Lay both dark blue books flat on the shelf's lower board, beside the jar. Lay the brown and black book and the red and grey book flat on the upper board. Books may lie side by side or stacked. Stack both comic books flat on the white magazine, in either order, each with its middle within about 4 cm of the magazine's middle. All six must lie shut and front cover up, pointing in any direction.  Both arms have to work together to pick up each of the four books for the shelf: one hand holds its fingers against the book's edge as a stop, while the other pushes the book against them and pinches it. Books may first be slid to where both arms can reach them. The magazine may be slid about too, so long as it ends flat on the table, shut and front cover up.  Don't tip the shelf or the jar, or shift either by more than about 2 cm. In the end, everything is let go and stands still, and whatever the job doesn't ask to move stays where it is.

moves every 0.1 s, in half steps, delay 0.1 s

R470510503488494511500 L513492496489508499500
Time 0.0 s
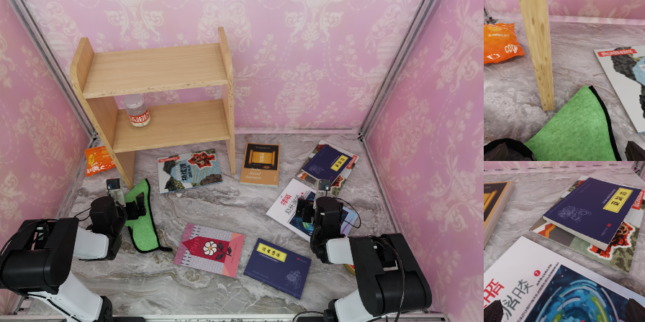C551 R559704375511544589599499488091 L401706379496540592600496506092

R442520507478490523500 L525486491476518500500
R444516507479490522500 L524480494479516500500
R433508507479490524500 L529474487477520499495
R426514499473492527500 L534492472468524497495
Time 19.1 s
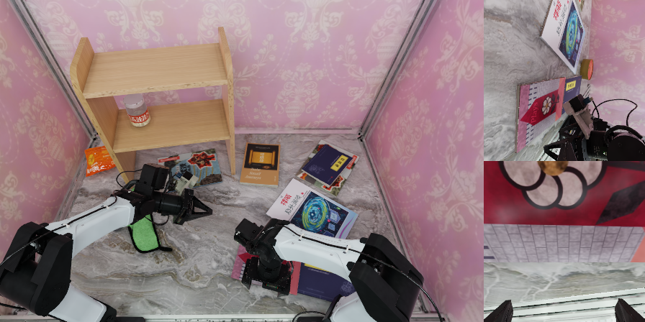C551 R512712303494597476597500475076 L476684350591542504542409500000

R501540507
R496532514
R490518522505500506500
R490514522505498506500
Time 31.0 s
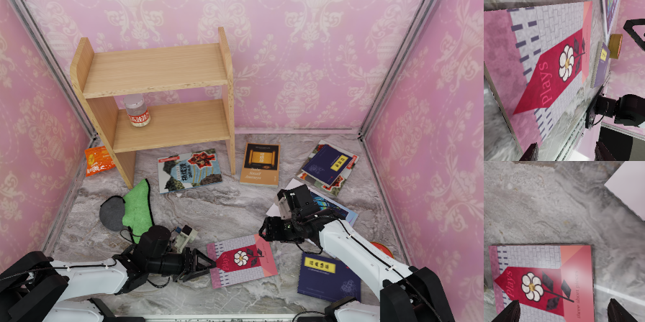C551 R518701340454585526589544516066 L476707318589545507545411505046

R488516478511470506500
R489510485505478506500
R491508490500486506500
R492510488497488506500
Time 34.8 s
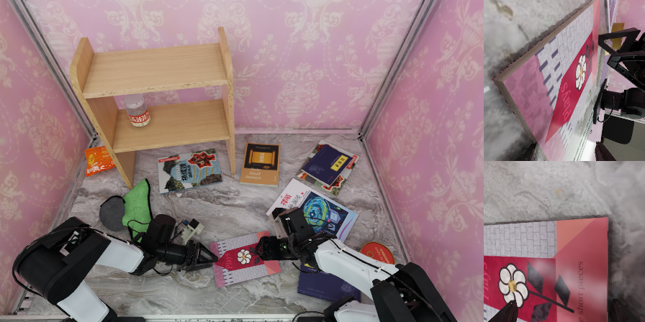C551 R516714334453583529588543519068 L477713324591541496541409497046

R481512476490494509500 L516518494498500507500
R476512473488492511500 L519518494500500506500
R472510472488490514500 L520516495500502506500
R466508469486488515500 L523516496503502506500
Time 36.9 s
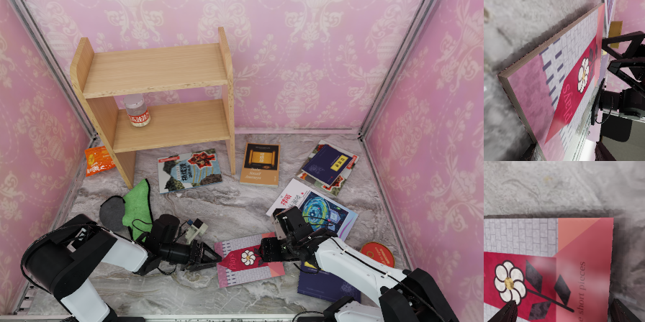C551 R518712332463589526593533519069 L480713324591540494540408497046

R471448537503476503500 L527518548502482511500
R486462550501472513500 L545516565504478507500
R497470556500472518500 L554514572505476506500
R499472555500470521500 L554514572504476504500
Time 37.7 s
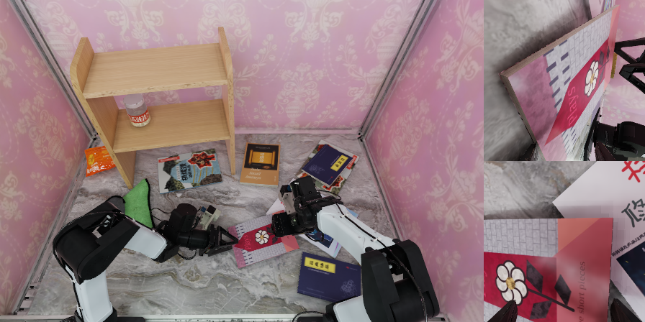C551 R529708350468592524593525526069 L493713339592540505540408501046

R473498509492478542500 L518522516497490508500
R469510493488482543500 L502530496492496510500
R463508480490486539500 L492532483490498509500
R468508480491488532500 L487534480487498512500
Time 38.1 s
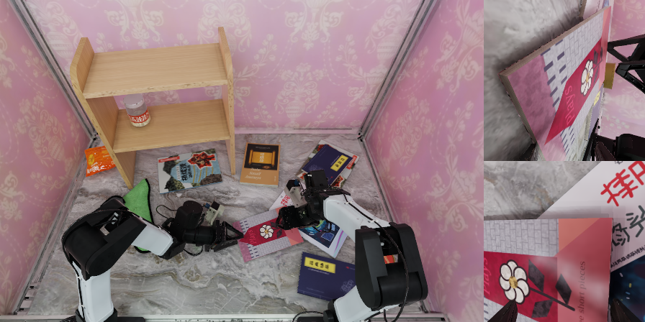C551 R533711355458588521589536528069 L496713343591540508540408501046

R473506482492492526500 L481536479485498513500
R477506486492492524500 L480538478485498516500
R479504489492494518500 L480532481486496515500
R483502491495496512500 L481526482488496514500
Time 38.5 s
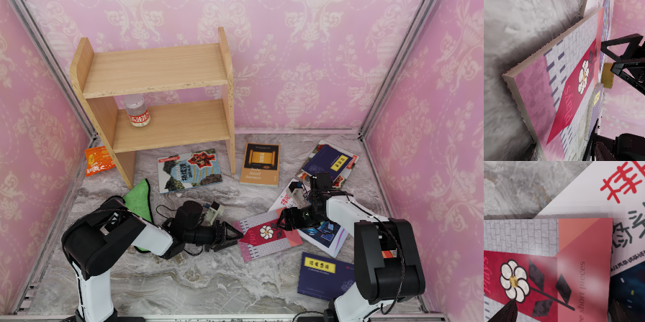C551 R533712355453586520587541528069 L496713342591540508540408502046

R486498494495496510500 L481522485489496512500
R492500497497498506500 L482516486491496511500
R494500500 L485510489492496510500
R494500500 L485510489494496508500
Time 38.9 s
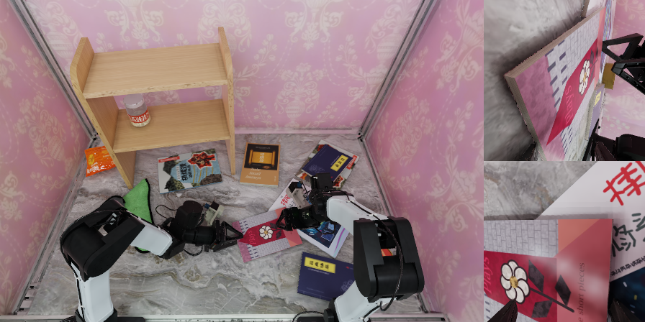C551 R533712355451585520585543529069 L496713342591541509541409503046

R496500498 L486510491494496508500
R496500498 L488510489495498507500
R496500498 L488510489495498507500
R496500498 L488510489495498507500
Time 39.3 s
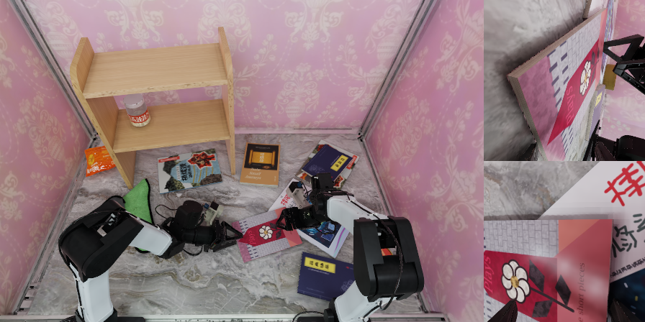C551 R533712355450584520585544529069 L495713342590542509542409503046

R496500498 L488510489495498507500
R496500498 L488510489495498507500
R497500497 L492510491
R496500496 L495510494
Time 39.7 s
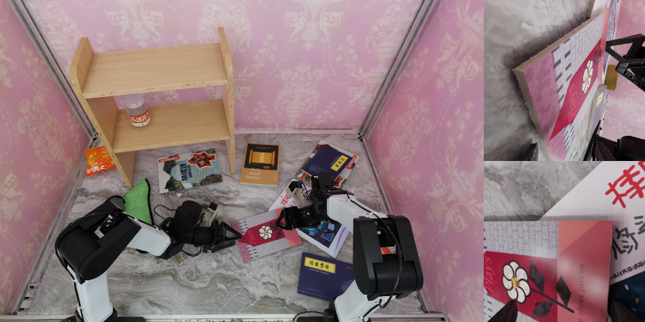C551 R533712355449584519585545529069 L494713342589544510543410505046

R497500497 L496508496
R497500497 L497508494
L497508494
L499508496
L499508496
L499508496
L499508496
L499508496
L499508496
L499508496
L499508496
R502508496497502503500 L502524496
R503518492496502504500 L505540493496502504500
R494518484494500508500 L511538498
R484518477491496511500 L513536502496500504500
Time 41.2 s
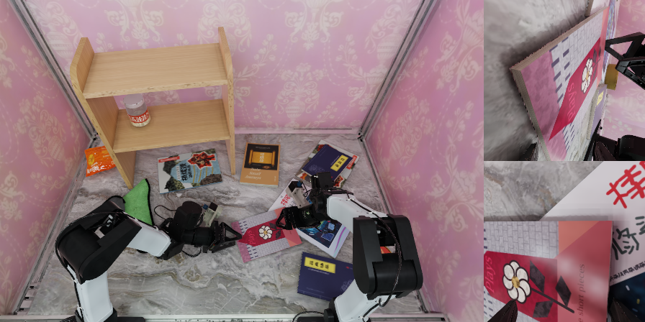C551 R533712355448583518584546529069 L495713342590542509542409502045

R480518466487494509500 L512534505496498504500
R475518455481494509500 L517534507496496504500
R478494469491496505500 L518534508497496506500
R478468485499496501500 L518534508497496506500
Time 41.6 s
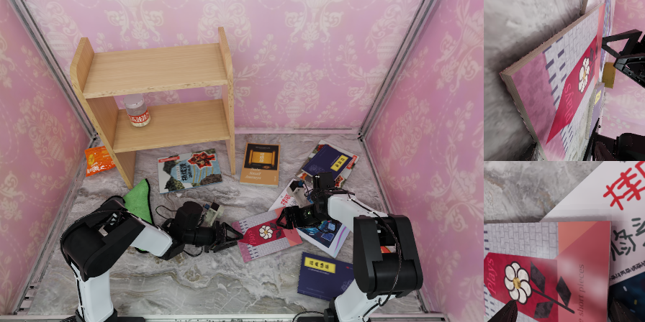C551 R533712356448583519584546529069 L496713342591540508540409502045

R477460483503496494500 L514534506497496508500
R471450486506496489500 L505534506497496508500
R464446490511492488500 L495536512495492510500
R459448494511490488500 L488536519497486511500
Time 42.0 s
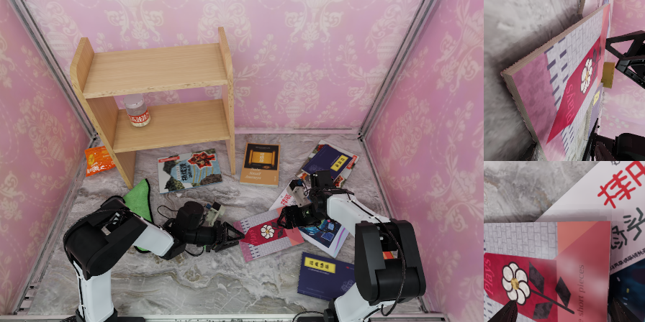C551 R533709356457587522588536529069 L497713342592539508540408501045

R472466501503488492500 L500534527497486511500
R485484508497486494500 L515532535495484510500
R495490515494484503500 L527528548497480508500
R500496521494482508500 L537526559498478507500
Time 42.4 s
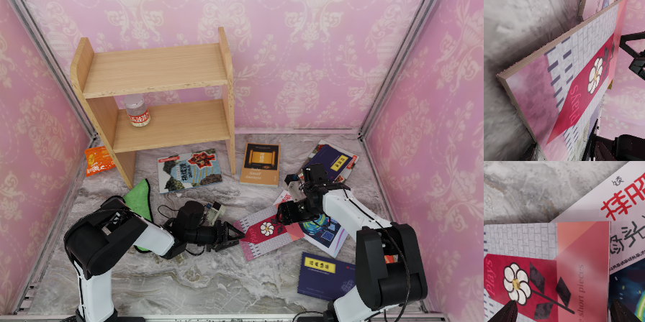C551 R533706358463590522590530532069 L498713343591540508540408502045

R503494521495484510500 L538526563500478508500
R502490520495482512500 L536526564500478508500
R498486521496482514500 L534526561498478507500
R498486521498482515500 L534526561500478506500
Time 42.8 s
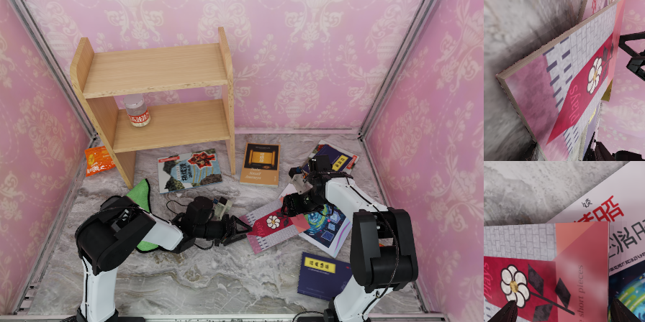C551 R538706365464591521590528534069 L504713349591540512540408505045

R489492512496484522500 L527528554500480506500
R500500500500500500500 L500500500500500500500
R500500500500500500500
R490498495 L484502485
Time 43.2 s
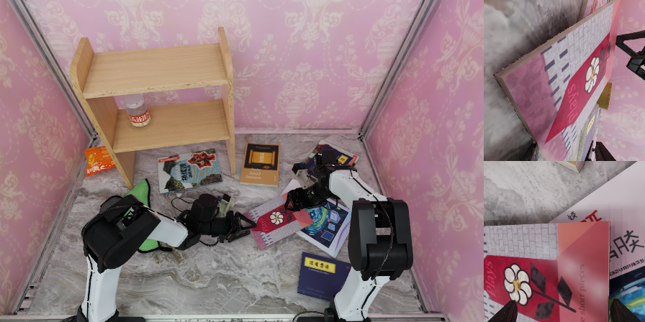C551 R540707368461590518588531536069 L506713351591540514540408505045

R493494495 L486502491
R478480493508494506500 L500516518498488504500
R461466490515492511500 L516530548498478507500
R472480499508490515500 L523530549498480507500
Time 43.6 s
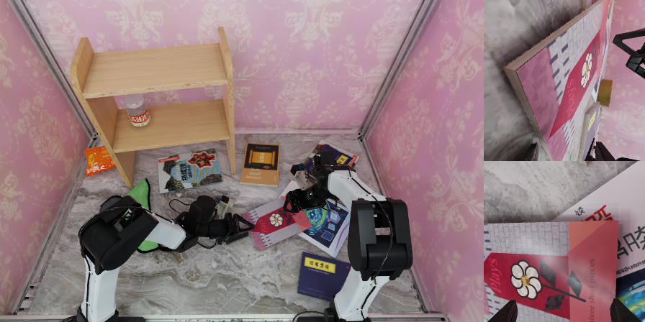C551 R538707366458590515587534537069 L506713351590540515540408505045

R492494512502492517500 L522530545497482506500
R513510523495498521500 L503534527492486510500
R526524523490500525500 L491538517490488509500
R530522521498502518500 L483548502485492513500
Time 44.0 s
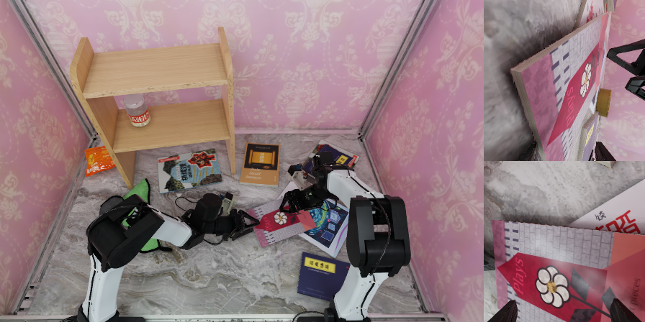C551 R537709367449585512582544536069 L509713354590540518540408505045

R528512526505500509500 L478558490481494515500
R531506531513500496500 L472560490479494516500
R541510539516502488500 L467558490478492517500
R534516529512502489500 L474558492478492517500
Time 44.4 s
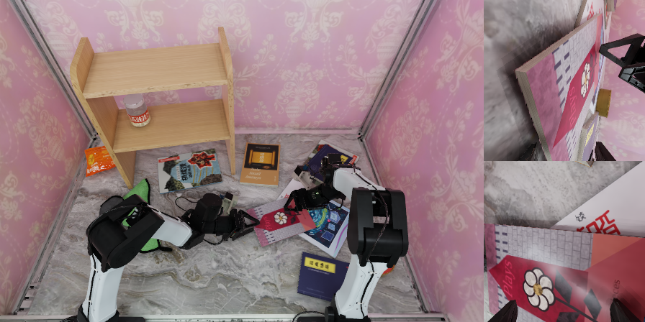C551 R540710369444582511580549534069 L509713354590540518540408505045

R527520518508502490500 L481560493479492519500
R522520515506500492500 L486560496479492519500
R522518515505500490500 L489560502481490517500
R522518515506500489500 L497558506481490517500
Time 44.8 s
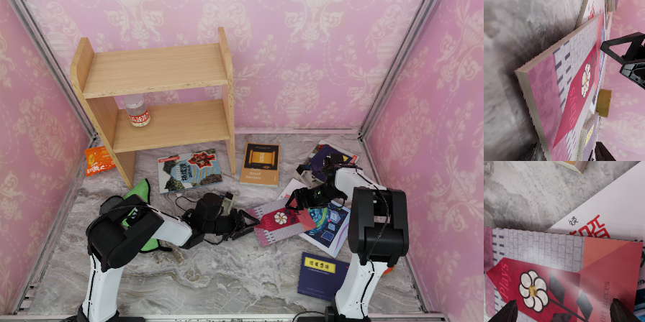C551 R541710370444582513580549535069 L509713354590541517540409506045

R522518515506500489500 L505556509485490516500
R523518514506500489500 L515556514485492516500
R523518514506500489500 L519558512486492515500
R523512514506500489500 L502560509485494513481
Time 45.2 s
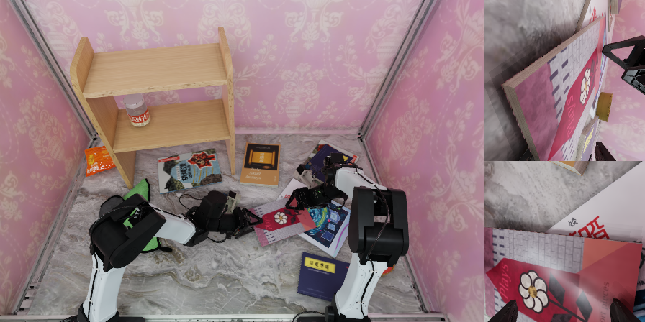C551 R541710371444582514580549535069 L512713356589542517541409508045

R517504507502500490500 L487560501485494513481
R511500498499500493500 L486530502493496501475
R509496492497500494500 L491496508499498487485
R516486488495500494500 L492462510505498479480
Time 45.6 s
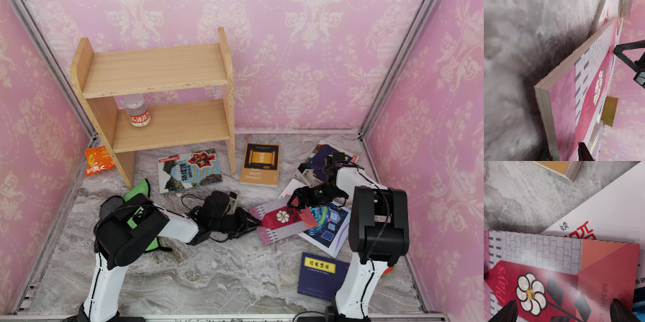C551 R543710372445582515581547536068 L512716356588545518544411510018

R523478487490498495500 L495428510507500472485
R533434492494500497500 L495398507509500471486
R536392495 L495370510510502467486
R536384508503500500500 L495356512513500467490
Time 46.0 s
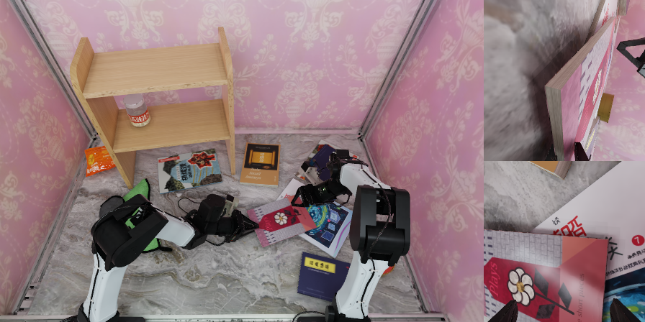C551 R548705373448584514582545535068 L510713353590541518539409513013

R536390516 L494360514514500468488
R520424504 L495392515514500474489
R506460489 L499418517512500478491
R494492476491498502500 L502438520509502481492
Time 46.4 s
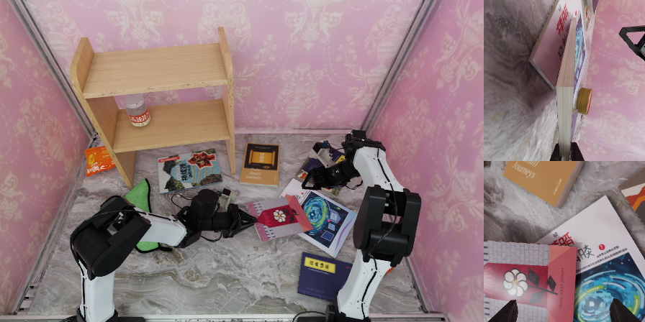C551 R553692378449584519583542537068 L509703353592535519533406511009

R493498477491498502500 L503442519511500482492
R494494484 L503442519511500482492
R494494484 L503442519511500482492
R495494488 L505442517512500484492
